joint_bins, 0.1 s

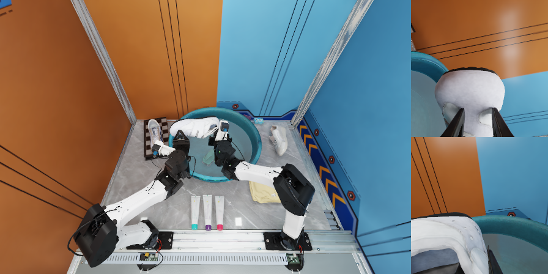R joints 48 107 70 44 47 5, 441 -3 270, 100 1 6, 2 -99 -15, 20. L joints -40 68 43 32 -47 -77, 358 173 316, 99 14 6, -3 -19 98, 31. Camera -124 57 882, 64 1 -77, 1 -100 0

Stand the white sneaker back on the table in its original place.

128 128 128 128 129 128 0 123 127 127 128 123 128 190
